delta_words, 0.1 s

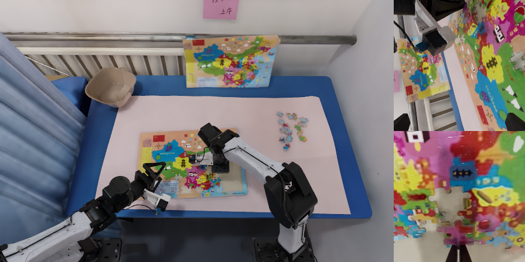R 73 862 280, 1 100 3, 4 -3 100, 4. L -145 774 227, 64 41 65, -29 91 -29, 94. Camera 904, -2 89 45, 100 2 0

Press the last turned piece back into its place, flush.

R right 1 down 12 near 2 ccw 5 tipright 1 close 4 L left 2 down 5 near 1 tipnear 1 tipleft 1 open 1
